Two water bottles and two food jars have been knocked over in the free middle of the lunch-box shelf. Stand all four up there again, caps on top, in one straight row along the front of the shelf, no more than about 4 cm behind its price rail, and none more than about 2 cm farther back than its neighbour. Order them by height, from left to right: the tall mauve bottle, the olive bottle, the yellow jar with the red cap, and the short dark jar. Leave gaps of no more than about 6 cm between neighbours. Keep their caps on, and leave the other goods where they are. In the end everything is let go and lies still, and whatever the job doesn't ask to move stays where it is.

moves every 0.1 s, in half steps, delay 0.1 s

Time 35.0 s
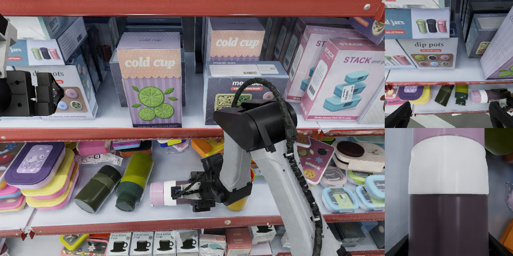C543 R499679361451577541494450587081 L429562338497555583600501502093

hold
R499498502500502500514
R499498502500502500513
R499498502500502500511
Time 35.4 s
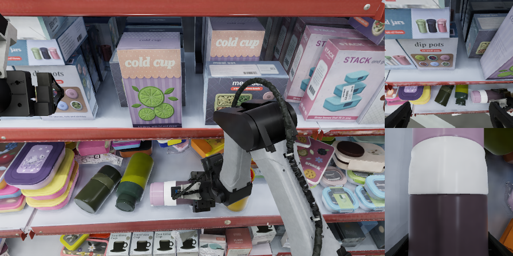C543 R499678362451577541494450586087 L429562338497555583600501502093

R504504495
R504506495
R504506495
R506486482495502496500
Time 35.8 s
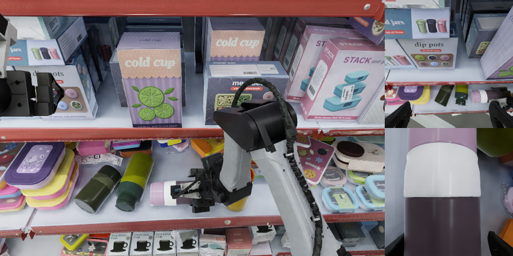C543 R498678362450576542495449586093 L429562338497555583600501502093

R509464472495502496500
R512446458494504495500
R513440457494504495500
R524452455491510486500
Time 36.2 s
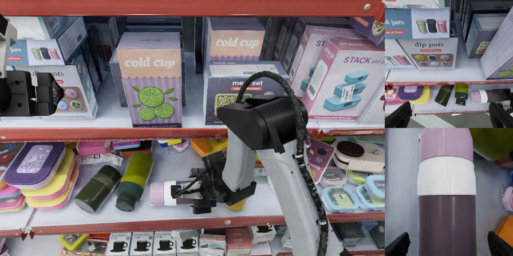C543 R499671358450576541495450587093 L429562338497555583600501502093

R538468451488516476500
R547480458489524462500
R551486466489530452500
R555490477491534446500
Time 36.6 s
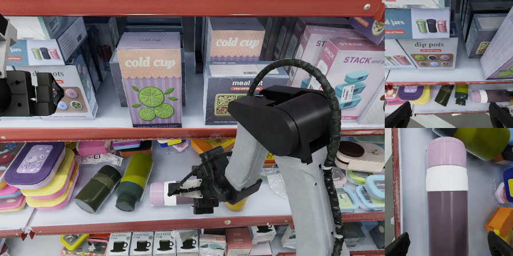C543 R501662353459581542496452588093 L429562338497555583600501502093

R559492482491536443500
R557492491492536441500
R555490494495534441500
R547506491494530445500
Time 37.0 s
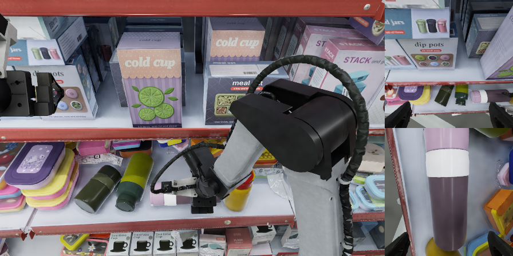C543 R504658351484588544497455589093 L429562338497555583600501502093

R544520488494526448500
R526530495496518459500
R513540500495512466500
R512536497497508475500
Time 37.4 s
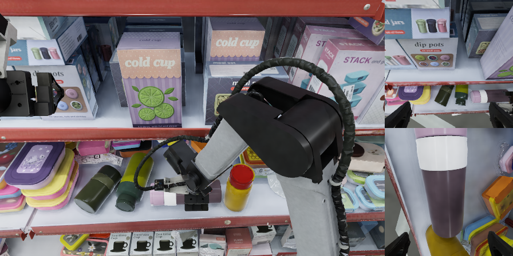C543 R503658352503589545498455589093 L429562338497555583600501502093

R506528502498504483500
R503524502498502489500
R499524504500500490500
R500526503500498490500
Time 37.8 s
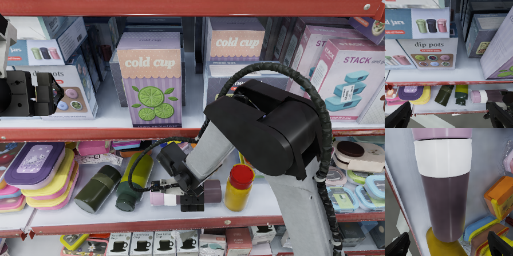C543 R501660353507589545498455589093 L429562338497555583600501502093

R499526502500498490500
R499524504499500492500
R498522506499498492500
R499522504499498492500
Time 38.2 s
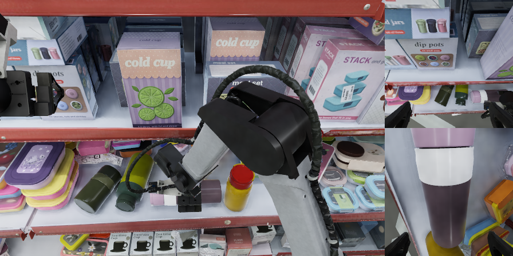C543 R499662354506589545497455589093 L429562338497555583600501502093

R502522501499498492500
R503522500499498492500
R506520499499498492500
R506518499499498492500
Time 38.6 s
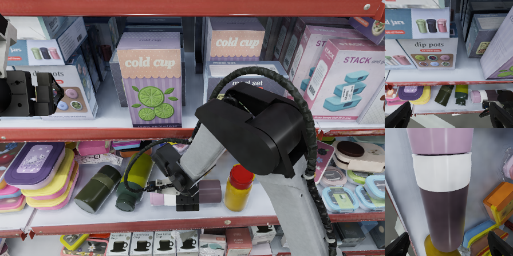C543 R498663355506589545497455589093 L429562338497555583600501502093

R508518499499498492500
R510518497497498490500
R510518497497498490500
R511518496497498490500
R511516496497500490500
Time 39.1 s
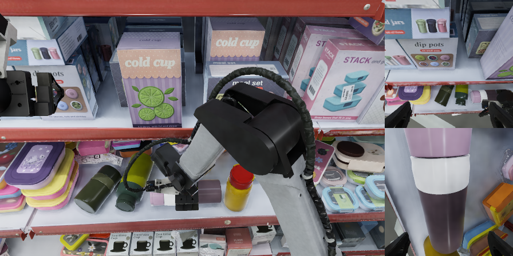C543 R498663355506589546497455589093 L429562338497555583600501502093

R511510496499500492500
R507504498
hold
hold
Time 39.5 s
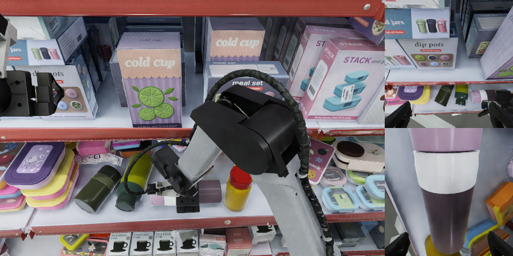C543 R499665355509589545495455589093 L429562338497555583600501502093

hold
hold
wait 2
R488512506
R476526512
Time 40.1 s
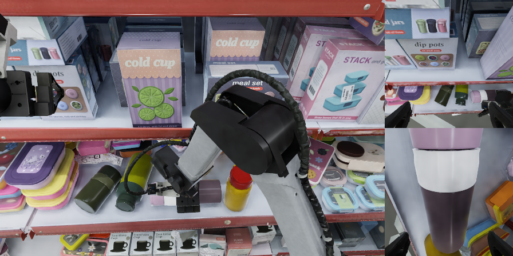C543 R499665355509589545495455589093 L429562338497555583600501502093

R469536514
R470538513
R476532512
R475528513500502500500
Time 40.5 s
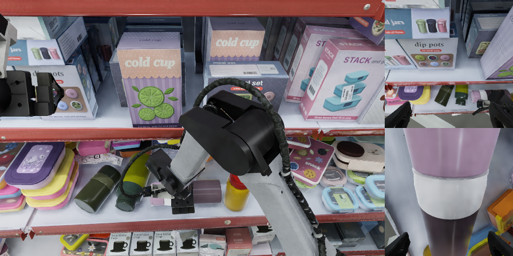C543 R494671357510589545493456590093 L429562338497555583600501502093

R477526513
R480526510497504500500
R485524506
R488522506
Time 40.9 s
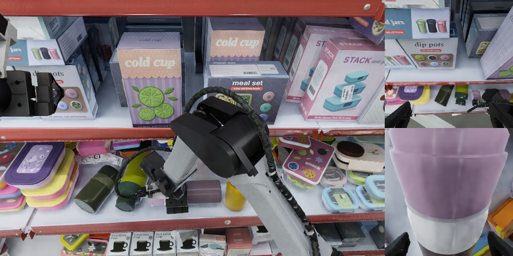C543 R490675359509589545492456589093 L429562338497555583600501502093

R493516502
R494514501
R492514501
R493512502
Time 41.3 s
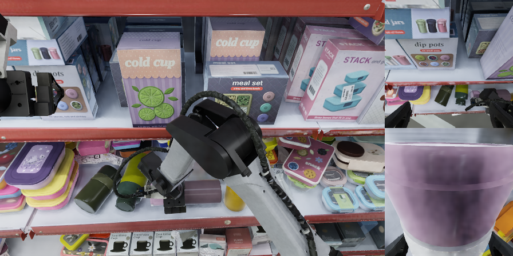C543 R489677360510589544493456590093 L429562338497555583600501502093

R493512502
R496510499
R493508502500502503500
R489506504502502504500
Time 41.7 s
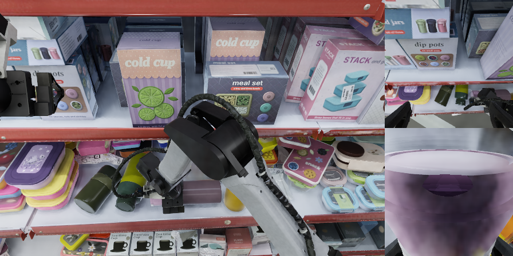C543 R487678361510589544493456590093 L429562338497555583600501502093

R492506504
R495504504
R496502502
R499502502
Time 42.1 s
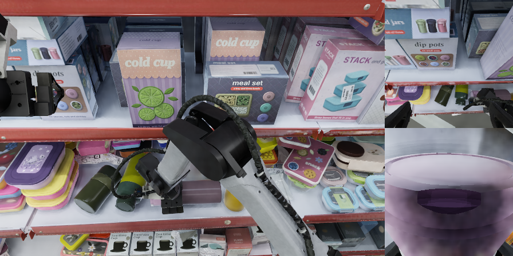C543 R487679361510589544492456590093 L429562338497555583600501502093

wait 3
R499502502500502503468
R499502502502502501468
R500500500502502501481
R499500502502502501481
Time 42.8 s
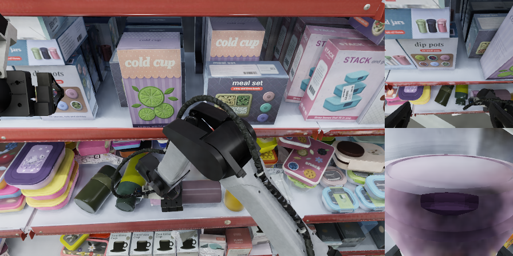C543 R486679361509589545493456589081 L429562338497555583600501502093

R500500500500502500481
R489466502506506502490
R480432503512510501490
R480408487514510498490
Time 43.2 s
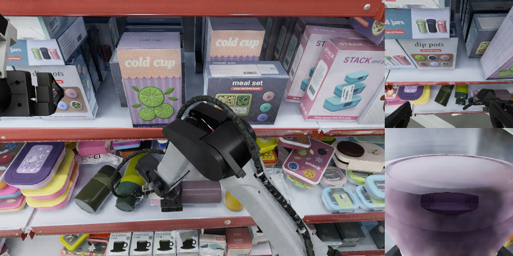C543 R486679361510589545495455589081 L429562338497555583600501502093

R479384479515510497490
R476358479522506501490
R477350480524504505490
R484358488527508511490
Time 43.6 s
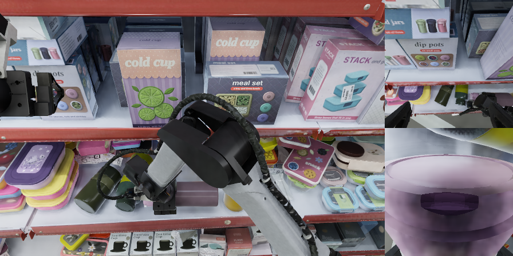C543 R482669355511587547497453588081 L429562338497555583600501502093

R488368493529512515490
R485388506534516521490
R478396519540520530490
R471408531544524538490
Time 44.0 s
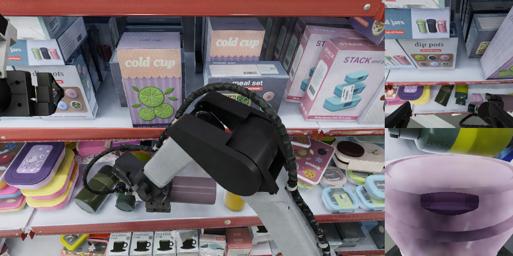C543 R479656351507583555504445583081 L429562338497555583600501502093

R468412539546526542490
R470424543546528545490
R472434544546530545490
R473438542548530546490
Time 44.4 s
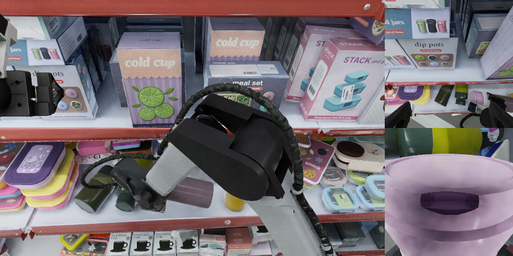C543 R477653352501576566522436574081 L429562338497555583600501502093

R473442542548532546490
R478448539546532548490
R485454536545532547490
R491452536545532547490
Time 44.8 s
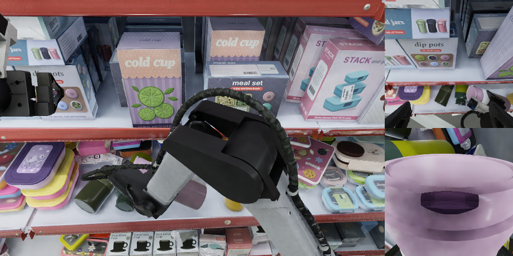C543 R474650356496564577543432559081 L429562338497555583600501502093

R491446536546534548490
R489440534547534551490
R491438531546534552490
R497434528542532554490
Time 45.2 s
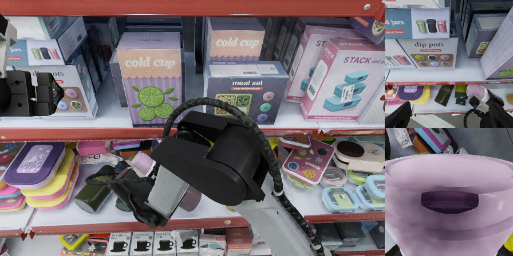C543 R473650358496551586562434542081 L429562338497555583600501502093

R503434525540532556490
R511432521538532559490
R515434519537532561490
R521438516533530563490
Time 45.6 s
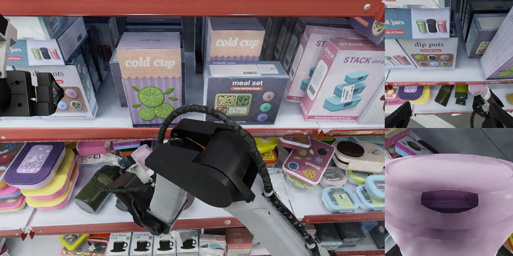C543 R473647360498539592580445525081 L429562338497555583600501502093

R523440513530530563490
R526444512527528566490
R527446513527528566490
R527450511527528566490
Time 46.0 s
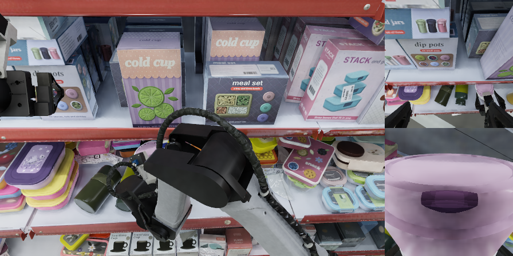C543 R476645361499530595593465512081 L429562338497555583600501502093

R525454507529530565490
R522454501531530559490
R520454497532530554490
R508454486533526543490
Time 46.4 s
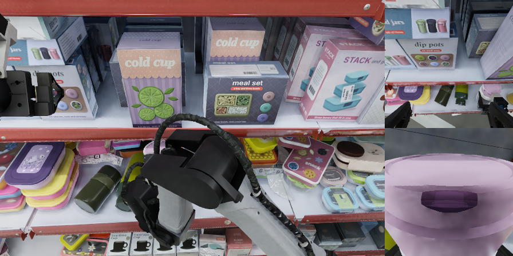C543 R479644361504522597599487499081 L429562338497555583600501502093

R497450478532522534490
R492464484525516527490
R493478492520512520490
R500480503513510515490
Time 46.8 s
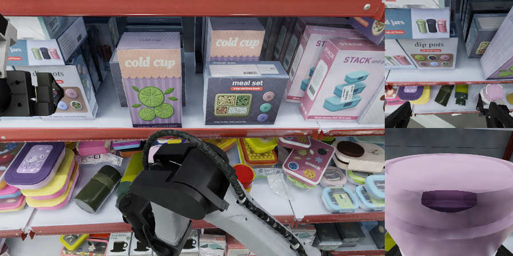C543 R478645357507514599600498493081 L429562338497555583600501502093

R504486505512510511490
R502488504510508510490
R498482506510508510490
R500486503507506508490
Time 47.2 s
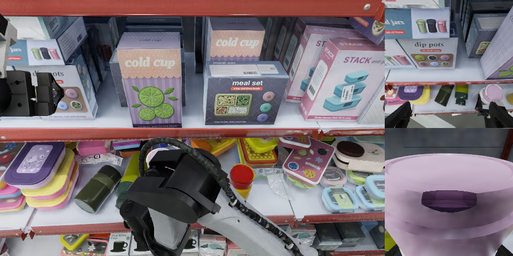C543 R479648357509512599600499491081 L429562338497555583600501502093

R500484503505504504490
R500486503505504504490
R502490501503504502490
R502494501502504501490
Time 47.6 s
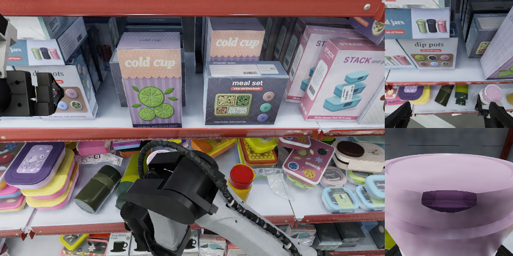C543 R479650357509512599600498491081 L429562338497555583600501502093

R500494503502502501490
R500496503
R500494503
R500494503
R499494502
R500494503
R499494502
R499494502
R500496503
R502496501
R500496500
R500496500
R502496501
R502496501
R502496501
R500496500
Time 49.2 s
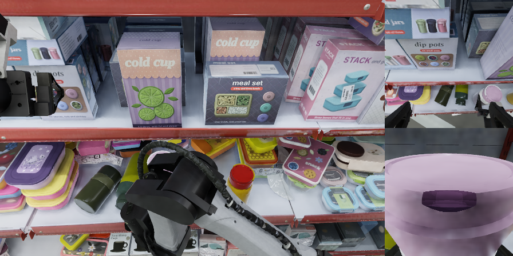C543 R479650357510512599600498490081 L429562338497555583600501502093

R500496500
R500496500
R500496500
R500496500
R500496500
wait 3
R500498500500500500514
R500498500500500500513
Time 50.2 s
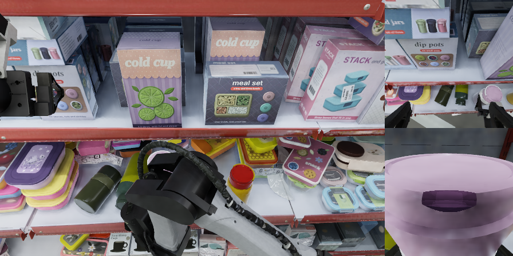C543 R479650357510512599599498490082 L429562338497555583600501502093

R500498500500500500511
hold
R497504500
R497506500
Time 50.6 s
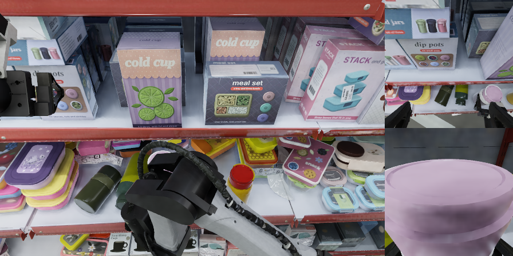C543 R479649357511511599599500489093 L429562338497555583600501502093

R500502480498500496500
R504496462497504498500
R501492443
R497486432499502502500
R492472441495492506500 L504514505501502498500
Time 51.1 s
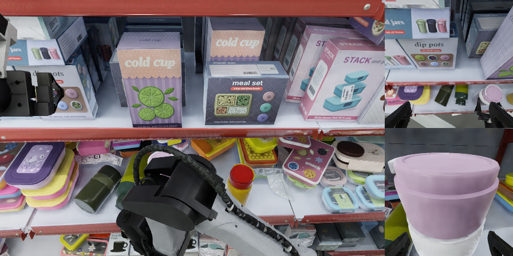C543 R479649351511512599599497489093 L429562338497555583600501502093

R496466449491486508500 L504528511501506498500
R505444464490482510500 L508558516496508495500
R505428471487478513500 L510576520495510494500
R503438477489480512500 L509564517496510495500
